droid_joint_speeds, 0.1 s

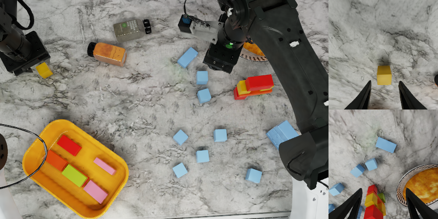R joints 17 131 130 -80 -3 -48, 451 -153 125, 13 8 -99, 91 -41 8, 76. L joints 3 138 124 -73 1 -26, 480 322 52, 6 -1 -100, 47 -88 4, 49. Camera 152 -3 749, 25 -1 -97, -6 -100 0

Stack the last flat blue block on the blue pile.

[0.11, 0.33, 0.42, 0.00, 0.03, 0.48, 0.17, 0.00, 0.00, 0.00, 0.00, 0.00, 0.00, 0.47]
